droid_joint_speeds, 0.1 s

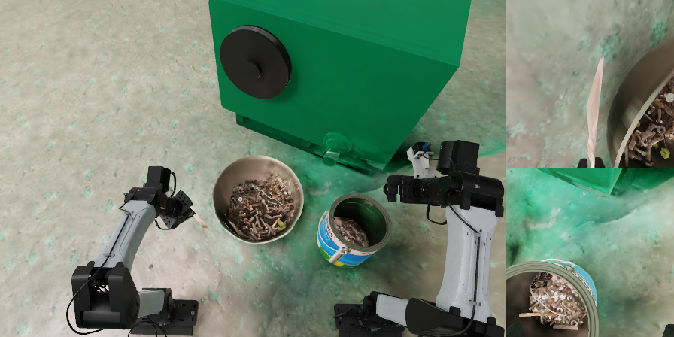R joints -13 77 98 -83 -6 -11, 281 -358 316, 48 1 -88, -2 -100 -2, 95. L joints 0 79 57 -53 22 -44, 280 249 129, 24 -37 -90, 60 -67 44, 6. Camera -81 43 974, 54 1 -84, 2 -100 0

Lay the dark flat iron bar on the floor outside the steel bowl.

[0.00, 0.00, 0.00, 0.00, 0.00, 0.00, 0.00, 1.07, 0.62, -0.45, 0.46, 0.63, 1.08, 1.00]
